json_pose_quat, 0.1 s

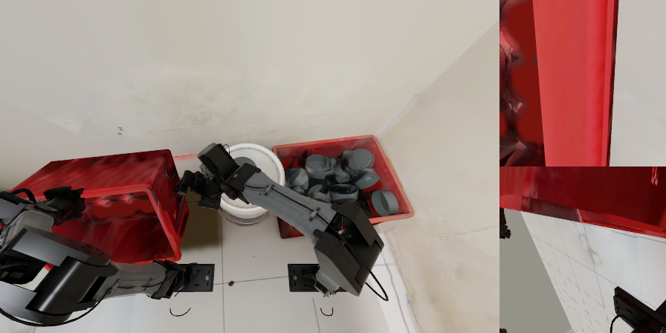R 225 191 164, -14 80 -59, -18 -60 -78, 92. L 257 578 115, 67 24 -70, 70 10 71, 18. Camera 52 5 728, 44 0 -90, 0 -100 0
{"right": {"position": [0.225, 0.191, 0.164], "rotation": [0.442, -0.890, 0.051, 0.102], "gripper": 0.092}, "left": {"position": [0.257, 0.578, 0.115], "rotation": [0.198, 0.583, 0.714, 0.332], "gripper": 0.018}}

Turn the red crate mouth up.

{"right": {"rotation": [0.442, -0.890, 0.051, 0.103]}, "left": {"position": [0.285, 0.586, 0.135], "rotation": [0.185, 0.599, 0.701, 0.341], "gripper": 0.000}}
